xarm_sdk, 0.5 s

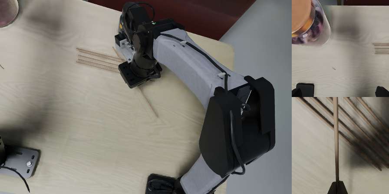R 285 -51 60, 2 1 -100, 68 -74 1, 3. L 279 301 306, 46 1 -89, 2 -100 -1, 92. Camera -7 7 702, 36 -14 -92, 18 -96 22
right.set_servo_cartesian([284.9, -50.9, 60.1, 179.5, -1.3, 42.6])
right.set_gripper_position(23)
left.set_servo_cartesian([278.8, 301.3, 306.2, -179.6, -27.4, 0.9])
left.set_gripper_position(850)

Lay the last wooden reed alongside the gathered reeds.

right.set_servo_cartesian([307.1, 8.3, 41.1, 179.0, -0.8, 89.9])
right.set_gripper_position(0)
left.set_servo_cartesian([278.7, 301.3, 306.3, -179.6, -27.4, 0.9])
